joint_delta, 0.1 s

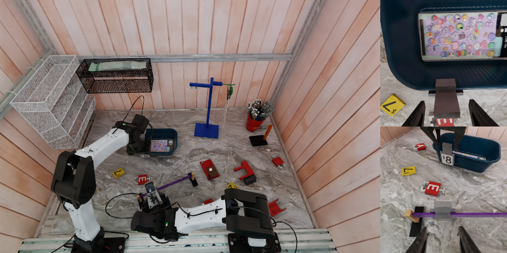R joints 85 104 59 -8 50 45, 166 91 111, 80 31 -51, 37 -93 1, 38. L joints -21 109 85 -52 -5 -20, 390 167 97, 25 -1 -97, -1 -100 1, 54. Camera -114 -51 893, 64 -2 -77, -3 -100 0

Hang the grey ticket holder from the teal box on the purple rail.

R500500500500500500501 L499510502499498497499
